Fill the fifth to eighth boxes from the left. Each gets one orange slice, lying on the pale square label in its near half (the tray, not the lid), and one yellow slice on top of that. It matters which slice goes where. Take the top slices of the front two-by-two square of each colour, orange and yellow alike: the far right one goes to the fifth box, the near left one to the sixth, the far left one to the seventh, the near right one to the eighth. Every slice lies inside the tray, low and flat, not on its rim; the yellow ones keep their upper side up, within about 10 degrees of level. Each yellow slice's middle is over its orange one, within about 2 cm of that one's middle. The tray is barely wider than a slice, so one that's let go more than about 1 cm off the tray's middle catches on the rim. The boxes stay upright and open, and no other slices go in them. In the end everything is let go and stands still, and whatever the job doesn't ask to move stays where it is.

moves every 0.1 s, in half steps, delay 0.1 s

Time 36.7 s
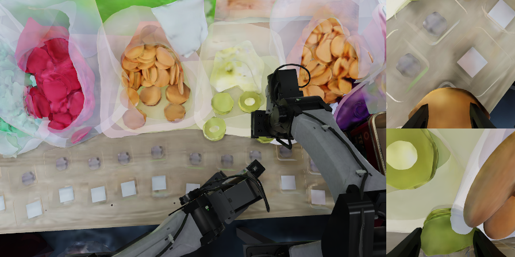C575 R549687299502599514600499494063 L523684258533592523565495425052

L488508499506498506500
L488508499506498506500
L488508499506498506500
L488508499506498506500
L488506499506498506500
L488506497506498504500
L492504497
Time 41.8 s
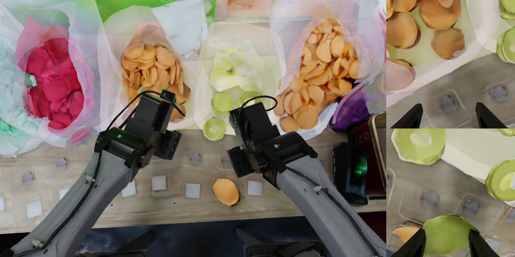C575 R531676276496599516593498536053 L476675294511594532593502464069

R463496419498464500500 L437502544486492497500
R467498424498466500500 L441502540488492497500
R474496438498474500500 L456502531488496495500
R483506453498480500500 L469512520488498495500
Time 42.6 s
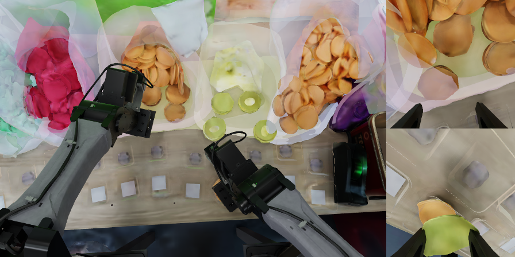C575 R523681259495599510581498559053 L460679304504596528597503477069

R482500495507490509500 L493514518496502494500
R482502495508490507500 L497510518498502494500
R482500495506490506500 L497508520501502492500
R482500497506490506500 L495506522501502492500
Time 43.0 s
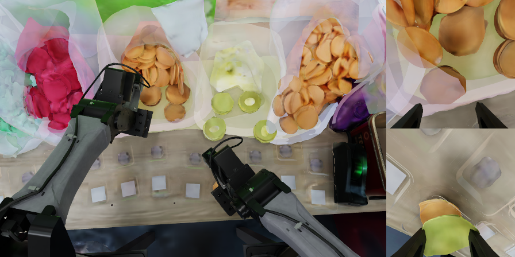C575 R522684258495599510579498562053 L458682305503597526598503479069

R484500497506492506500 L495506522501502492500
R486498497506494506500 L499506516500504494500
R488496499506494506500 L505500514501504492500
R490492501504496506500 L507498512501506492500
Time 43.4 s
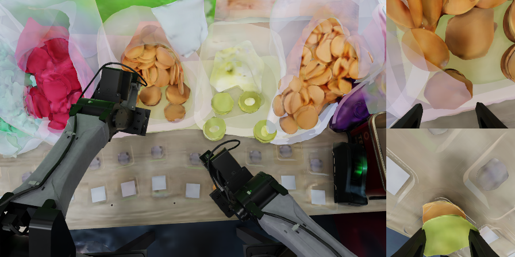C575 R522685257494599510577498563053 L456684306503597526598503480069

R490492501504496506500 L505498510498506494500
R490492499504496506500 L505498510498506494500
R490492501504496504500 L505498510498506494500
R492492501504496504500 L505498508499504492500
R492492499504496504500 L505496510499504492500
R492492499504496504500 L505496510499504492500
R492492499504496504500 L505496510499504492500
R492492499504496504500 L505496510499504492500
R492492499504496504500 L505496510499504492500
R492492499504498504500 L506498506498504494500
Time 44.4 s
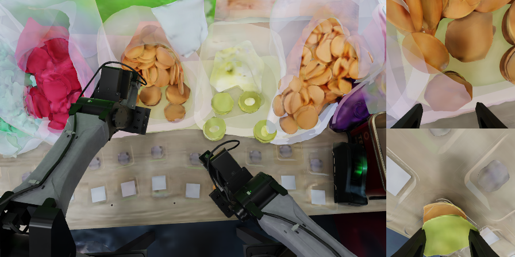C575 R521685257494599510577498564053 L456684307504596527598502480069

R494492502 L504500498
R496494502 L504502494
R498496500 L502502494
R498496500 L500502496
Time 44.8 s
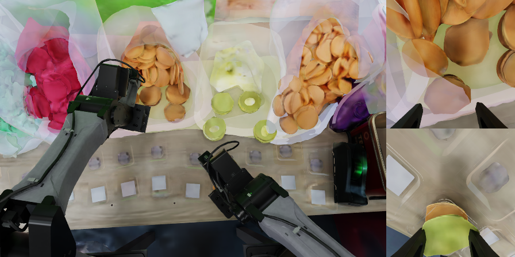C575 R521684257493599511576498565053 L457683308506596527598500479069

R498496500 L500502496
L500502496
R498496500 L500502496
L500502496
L500502494
L500502494
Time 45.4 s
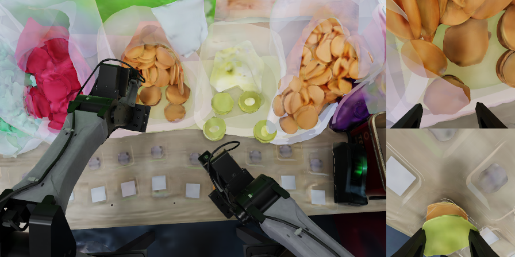C575 R520684257492599512576498565053 L457683308506596527598500478069

L500502494
L498502494
R496508500 L500506496
R494514500 L500510498
R494518500 L500514500
R496518502 L500516502
R498514504500502500514 L500514506
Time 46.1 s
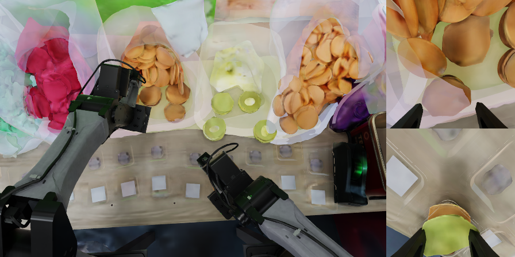C575 R520685257491599512575498566053 L457685308506596526598499478069

R500512504498502500507 L501514508
R500512502 L501514512
R500512502 L503514514
R502492500 L503514516
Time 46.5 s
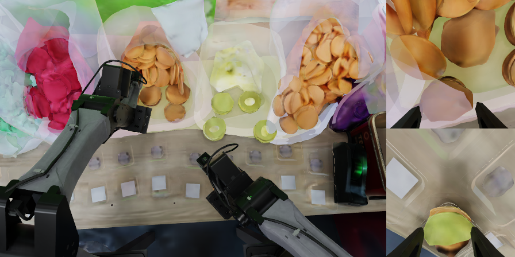C575 R519685257490599513575499566060 L457687308506597524598499478069

R502472500 L503514516
R501450520500510498500 L501510514
R497428540504516500500 L501504512
R496434566506524502505 L501500510
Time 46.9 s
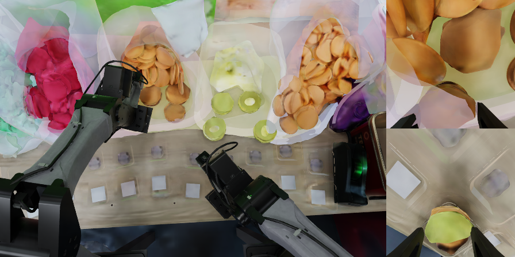C575 R518682258489598514576499565060 L457689309506597524598499478069

R503454576504528500505 L501500508
R508478569500526498500 L501500508
R507494571498526496500 L501500508
R503496580502526498500 L502500506
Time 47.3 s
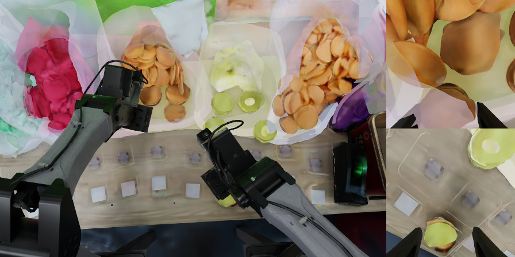C575 R516675269487597520582500557064 L457689310506597525598499478069

R499494582504524498500
R496496590508526501507
R493496600512526503507
R493498608514528503500
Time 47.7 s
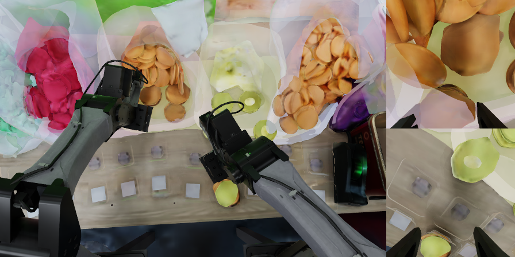C575 R516675279489597520588500548069 L457689310506597525598499478069

R494496598514526503500
R497506584512522501500
R499516570512520501500
R502522562510518499500
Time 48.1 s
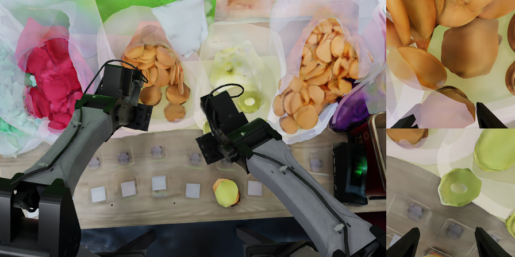C575 R514676288488597523591501541071 L457689311506596526598499478069

R502520556510516499500 L498502496
R505516552510514499500 L498502496
R505514550510514499500 L498502496
R507514549508512499500 L498502496
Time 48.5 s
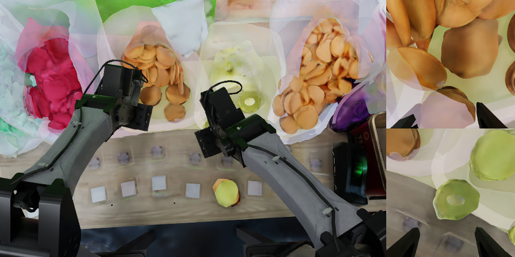C575 R514679292489596525593502536071 L457689311506596526598500478069

R505514546508512499500 L498502496
R507514545508512499500 L500502496
R505510542508512499500 L500502496
R506508538506510496500 L500502496
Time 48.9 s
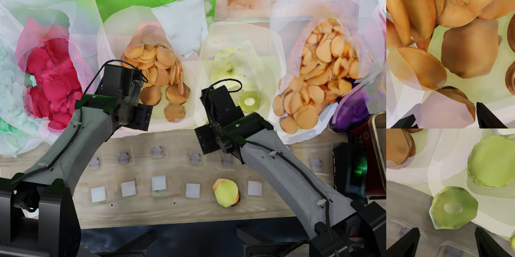C575 R513681295488596527594502534071 L457689311506596526598500478069

R508506533506510496500 L500502496
R508504533506508496500 L500502496
R508500533506508496500 L500502496
R508502531506508496500 L498502496
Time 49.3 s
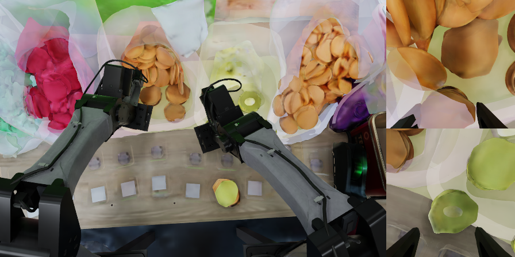C575 R513682296488595527594502533071 L457689311506596526598500478069

R508502529506508496500 L498502496
R510502531506508496500
R510502529504508496500
R510502529504508496500
R510502527504508496500
R508502527504508494500
R508502527504508494500
R508502527504508496500
R508502527504508496500
R508502527504506496500
R508502527504508496500
R508502527504506496500
R508502527504506496500
R508502527504506496500
R508502527504506496500
R508502527504506496500
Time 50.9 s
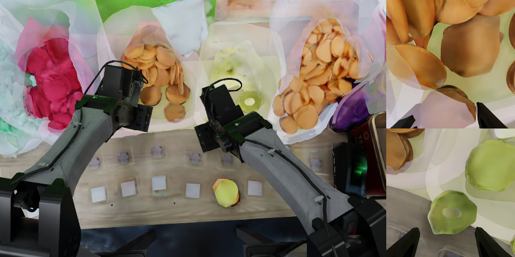C575 R513682297488595528595502533071 L457689310506596526598499478069

R506500524504506496500
R503498518504504496500
R501498510
R502500506
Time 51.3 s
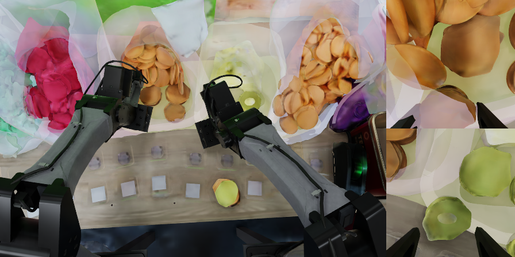C575 R514683299490595529595500531071 L457689310506596526598499478069

R500500504
R500500504
R500504506 L500500500500500500477
R498506506 L500500500500500500477
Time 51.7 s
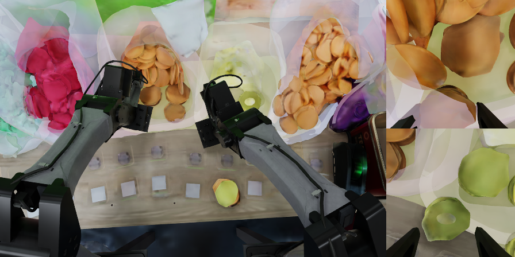C575 R514683299491595529595500531071 L457689310506596526598499478069

R497510508 L500500500500500500488
R497510508 L500500500500500500493
R497510508 L500500500500500500493
R497512508 L500500500500500500493
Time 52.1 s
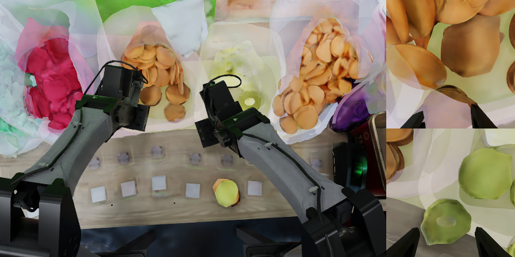C575 R514684300491595529595500531071 L457689310506596526598499478053

R497514510 L500480500
R497516510 L500462500
R497518508 L505436488500506500490
R497516510 L511410479502514500490
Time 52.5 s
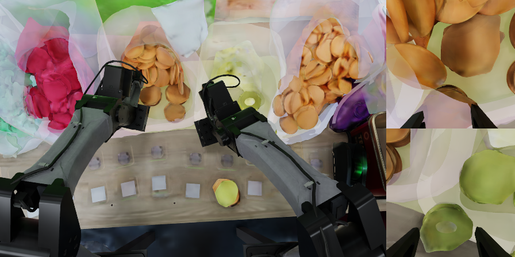C575 R514685301491595529595500531071 L457689310506596526598499478053

R497512508 L523408457504520500490
R500508504 L532418440506526498504
R500504502 L534446434502524500500
L540476414496528502490
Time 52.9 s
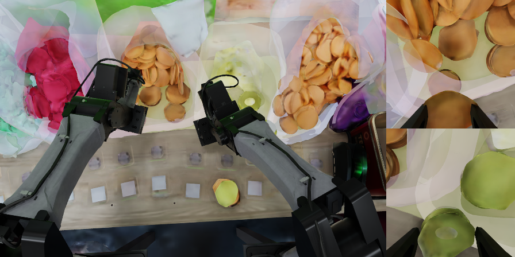C575 R513687302491595530595500531071 L459678305508596528596500472053

R500504500 L540492408494528502490
R502504500 L536494416494526502490
L537486420498526500504
R500504500 L539484422500526500500
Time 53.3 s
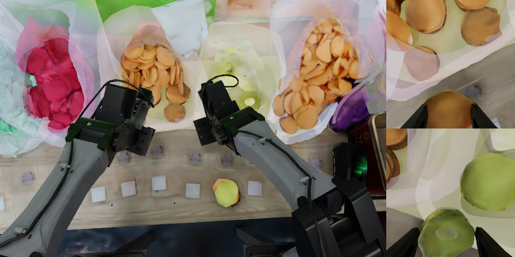C575 R513687302491595530595500531071 L464677292510596524592500461053

R502504498 L535488424500524500490
R502504498 L535492422500524500490
R502504498 L535496418500524500490
R502504498 L536500414498526500504
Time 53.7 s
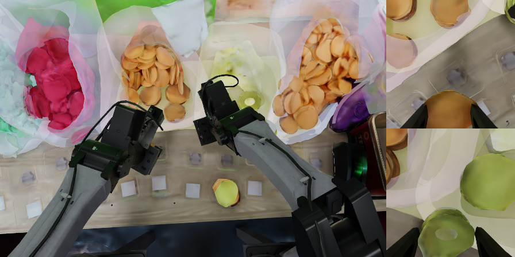C575 R513687302491595530595500531071 L469677281513596524587500451053

R500504498 L531496430500522500500
R500504498 L521508449500516500490
R500504498 L515518459498512500490
R500504498 L512524467498510500490
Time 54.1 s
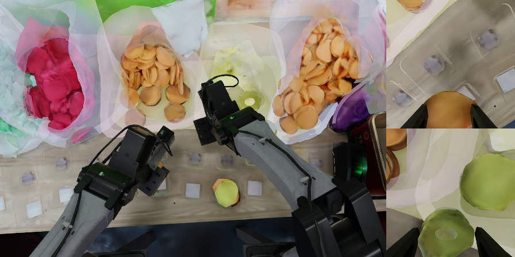C575 R513687302491595530595500530071 L473678271515596521582500442053

R500504498 L517518479502510498504
R500504498 L521508491506508496500
L520502495508508495490
L518500497508506495490
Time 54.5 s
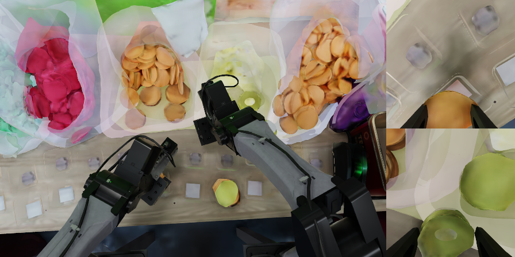C575 R513687302491595530595499530071 L473683266515597518579499439053

L516500497508506495490
L516502495506506496504
L516502497506506496500
L516496499506504496490
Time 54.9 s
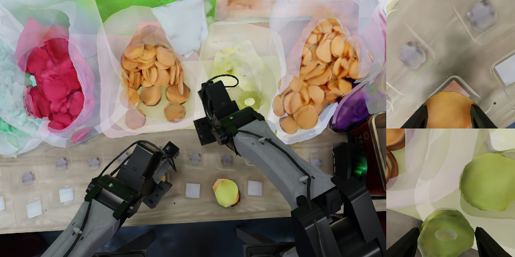C575 R513687302491595530595499530071 L474685265515597518578499438053

L514492503506502496490
L512490505506502496490
L510490505506502496504
L510490503506502496500
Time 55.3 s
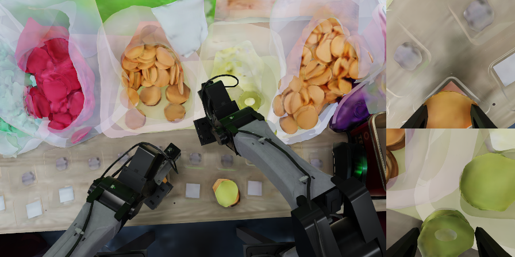C575 R513687302491595530595499530071 L475686264516597518577499437053

L510490503506502496490
L510490503
L510490503
L510490503504502498504
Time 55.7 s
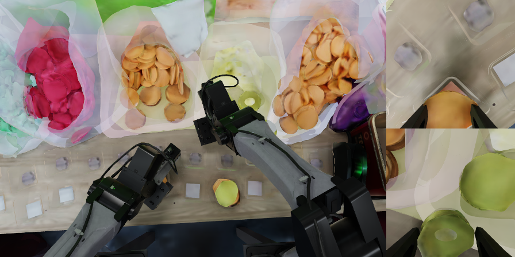C575 R513687302491595530595499530071 L475686264516597519577499437053

L510490503
L510490503504502498490
L510490503
L508490503
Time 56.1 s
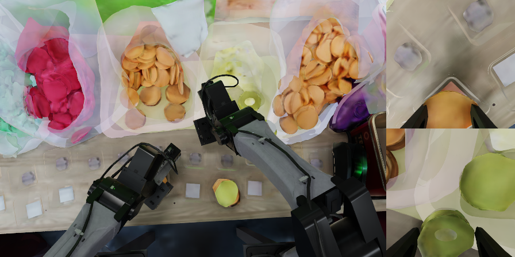C575 R513687302491595530595499530071 L475686264516597519577499437053

L508490503504502498504
L508490503
L508490503504502498490
L508490503
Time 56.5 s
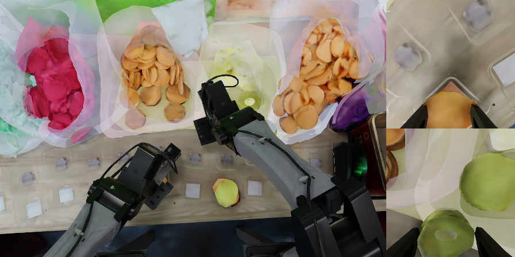C575 R513687302491595530595499530071 L475686264516597519577499437053

L508490503
L508490503504500498504
L506492504
L504494504502500498490
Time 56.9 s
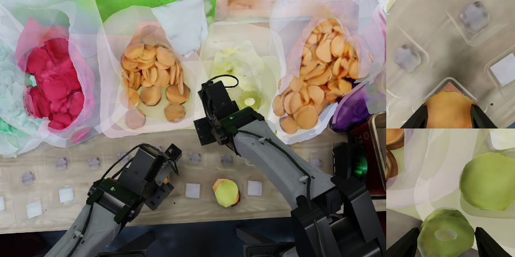C575 R513688302491595530595499530071 L475685264517597520577500436053

L502496504
L502496504
L502496504502498498504
L502496504
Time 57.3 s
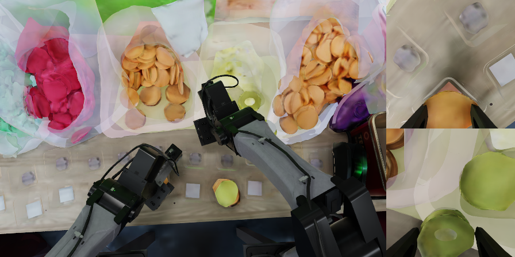C575 R513688302491595530595499530071 L475685264517597520577500436053

L504504504502498498490
L504510504
L504514502
L502518500500498500504
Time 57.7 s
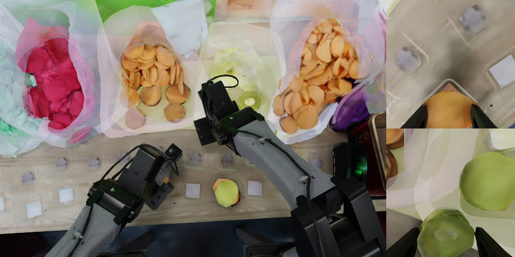C575 R513688302491595530595499530071 L476685265518596521577500436053

R500500500500500500475 L502514500500500500514
R500500500500500500475 L502512502500498500506
R500500500500500500486 L502512502
R500500500500500500495 L500512500
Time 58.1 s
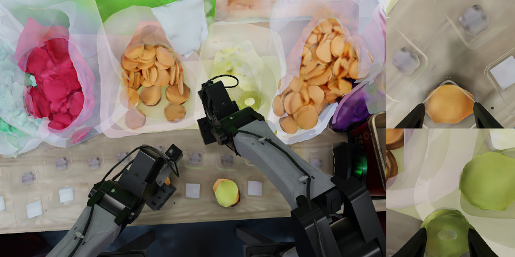C575 R513688302491595530595499530051 L476686265518596522577500436061

R500500500500500500495 L500488500
R500500500500500500495 L498464498
R500478500500500500505 L486442525
R500456500 L476424555502496498500
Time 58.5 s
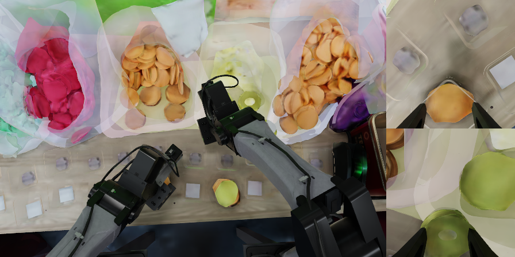C575 R513688302491595530595499530051 L476685265518596521577500436059

R495440490500494500500 L465440574
R487422481502490502500 L457472571498500500500
R482410473502484502500 L460500566494504502500
R482418475504484502500 L473508544492506501500
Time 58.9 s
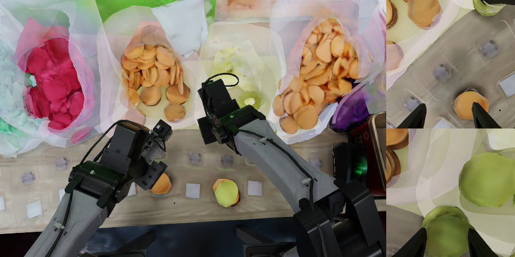C575 R513685301491595529595499531051 L471675278519594528580501441059

R471432460504480502500 L483504553496506500504
R464450442500476502500 L486498567498506498500
R455458425500472502500 L481500583500504496500
R470466434498478500500 L482502567
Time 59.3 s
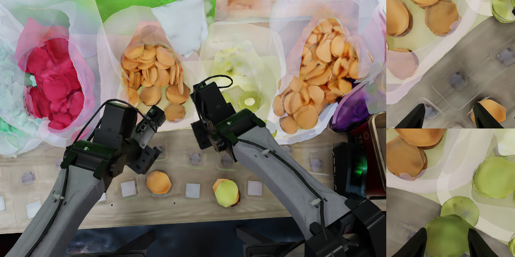C575 R508678297488594531592499538051 L467675287519594527580501441063

R470476432498478500500 L491502570
R464478434498478500500 L499500580504504496500
R453480425498474500500 L500500598504502494500
R462476441500480502500 L497504574
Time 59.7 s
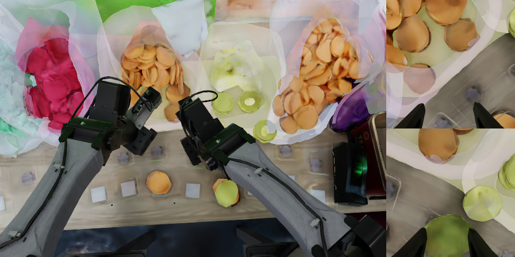C575 R503677289486595528588499547051 L466675296520594528580501441063

R463476446500482502500 L503506576504502496500
R461478447498484502500 L509506581504502494500
R450478441500482502500 L512508599504500494500
R457478449500484500500 L507510581
